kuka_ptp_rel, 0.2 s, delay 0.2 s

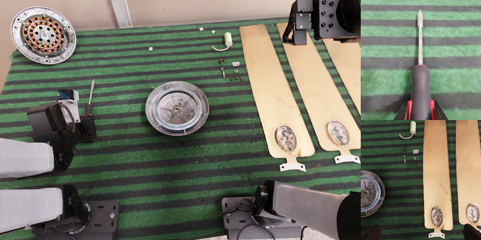R joints -13 76 98 -83 -6 -13, 276 -273 329, 50 0 -86, 2 -100 1, 95. L joints 11 81 6 33 7 3, 281 264 14, 75 3 -66, 6 -100 3, 28. Camera -27 -20 587, 46 -2 -89, -3 -100 1

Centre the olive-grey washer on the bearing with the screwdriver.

L: PTP_REL {A1 -2.24, A2 -3.03, A3 3.09, A4 -6.35, A5 1.16, A6 -5.63}
L: GRIP(0.0)
